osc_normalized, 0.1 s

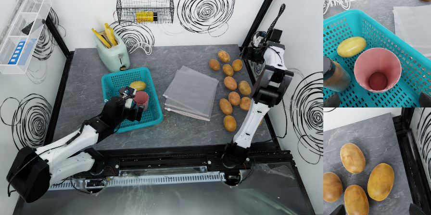R 540 -497 137, 64 6 -76, -15 -97 -20, 77. L 261 126 141, 75 -41 -52, -48 -88 0, 91. Camera -198 27 901, 49 -3 -87, -5 -100 1

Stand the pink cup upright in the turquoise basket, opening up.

[0.000, 0.000, 0.000, 0.000, 0.000, 0.000, -0.69, 0.002, -0.002, 0.002, 0.000, 0.000, 0.000, -0.99]
